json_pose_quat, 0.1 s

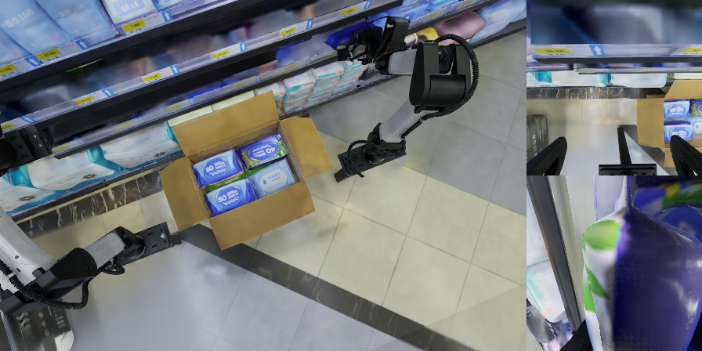R 375 -509 345, 79 -1 -61, 61 -2 79, 41. L 270 445 602, 45 -2 -89, -1 -100 2, 94. Camera -93 17 1251, 16 -6 -98, -36 -93 0
{"right": {"position": [0.375, -0.509, 0.345], "rotation": [0.313, 0.642, 0.627, 0.309], "gripper": 0.041}, "left": {"position": [0.270, 0.445, 0.602], "rotation": [0.009, 0.973, -0.002, 0.229], "gripper": 0.094}}

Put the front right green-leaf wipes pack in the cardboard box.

{"right": {"position": [0.355, -0.503, 0.374], "rotation": [0.314, 0.630, 0.634, 0.320], "gripper": 0.025}}
